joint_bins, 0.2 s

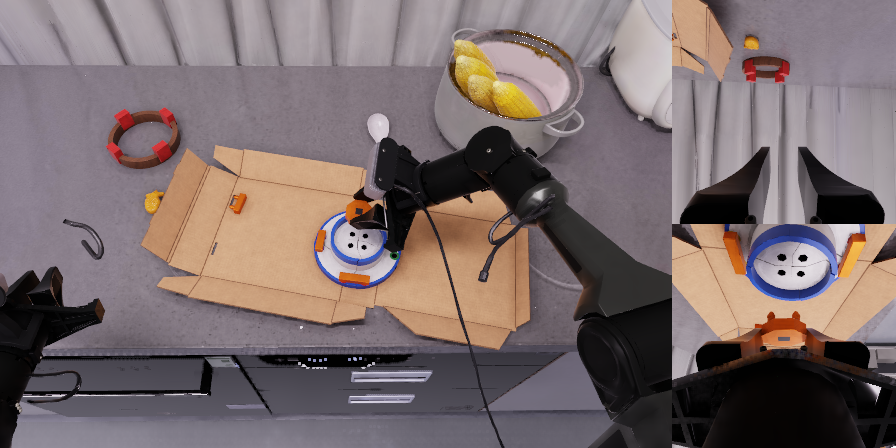R joints 15 105 -82 48 60 -88, 376 -54 123, 16 69 -71, -98 17 -6, 40. L joints 8 34 -32 3 27 -3, 231 339 203, 91 16 -39, -17 98 0, 20. Camera -8 -2 711, 52 -2 -85, -3 -100 0

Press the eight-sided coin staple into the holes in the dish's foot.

128 131 134 132 124 120 0 128 128 128 128 128 128 57
